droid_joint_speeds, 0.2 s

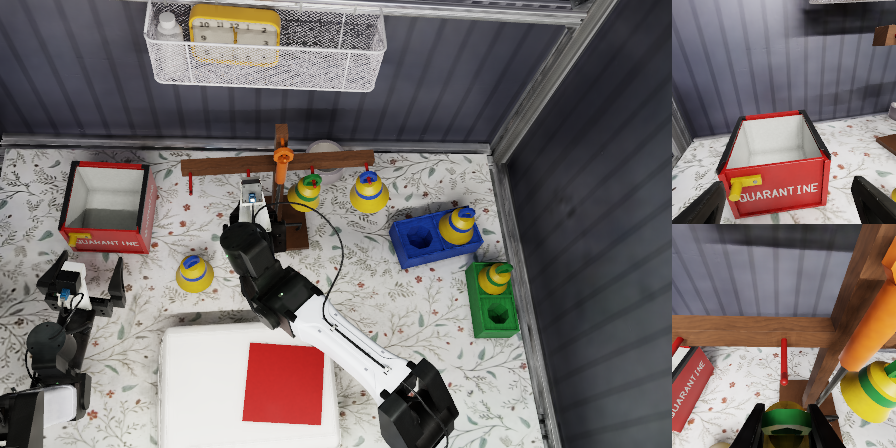R joints 42 113 94 -8 36 14, 481 5 252, 93 6 -36, 8 -100 2, 32. L joints 2 97 22 75 10 6, 415 289 159, 99 -13 0, -13 -99 -7, 92. Camera 2 -2 1205, 42 -13 -90, -6 -99 12

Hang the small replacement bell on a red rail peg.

[0.00, 0.00, 0.01, -0.01, -0.03, 0.02, 1.00, 0.00, 0.00, 0.00, 0.00, 0.00, 0.00, 0.00]
